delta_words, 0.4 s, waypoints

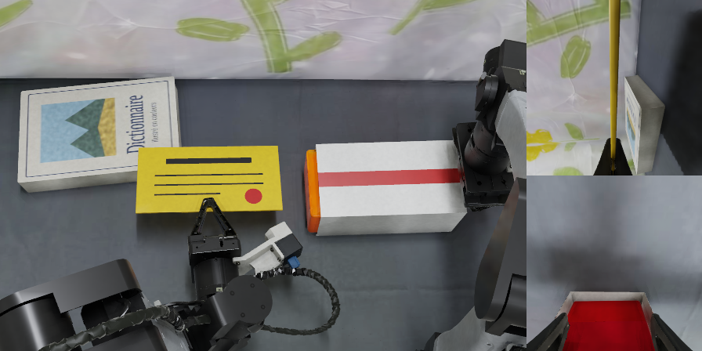R 299 881 359, 8 100 -1, 4 -1 -100, 75. L -73 850 309, -14 13 98, -6 99 -14, 3. Camera 954, 0 92 39, 100 0 0

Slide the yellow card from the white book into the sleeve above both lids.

R right 0 tipaway 0 open 1 L right 21 down 7 near 4 tipaway 4 ccw 4 tipright 2 close 3
